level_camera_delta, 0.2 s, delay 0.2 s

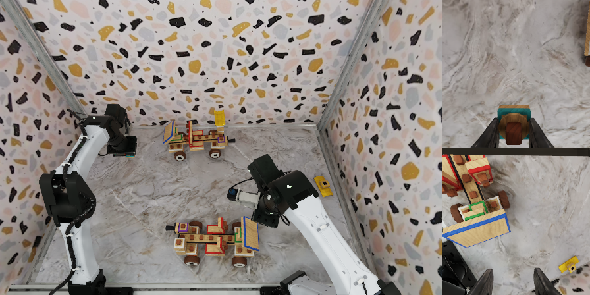R 99 683 312, -11 97 24, 31 -19 93, 45. L -389 759 603, -2 96 29, 100 0 6, 30. Camera 907, -2 77 63, 100 3 0

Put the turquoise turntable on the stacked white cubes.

R500500500500500500501 L620457417500559501470
